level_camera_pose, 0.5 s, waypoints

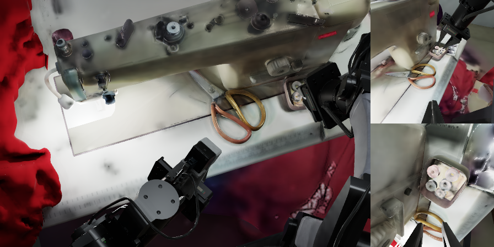R 231 910 331, -28 89 36, 45 46 -77, 26. L 38 826 183, 62 42 66, 73 0 -69, 0. Camera 989, 0 96 29, 100 0 0
R558727333472589536545546423026 L510706296562542566573500431000

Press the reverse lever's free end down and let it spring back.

R557720332470575559571558461025
